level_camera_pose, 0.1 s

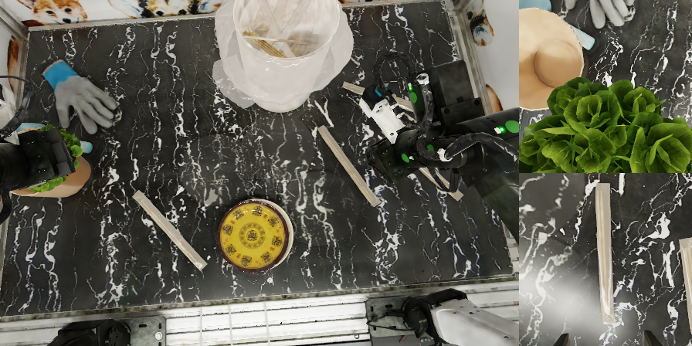R 215 570 180, -15 96 24, 84 0 54, 44. L -335 487 141, -12 94 33, 95 0 32, 79. Camera 746, -1 97 24, 100 1 0
R554643295485596524584500554044 L416622285488594533595500532079

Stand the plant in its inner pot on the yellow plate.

R554643295485596524585500553045 L424622282487593534595501532073
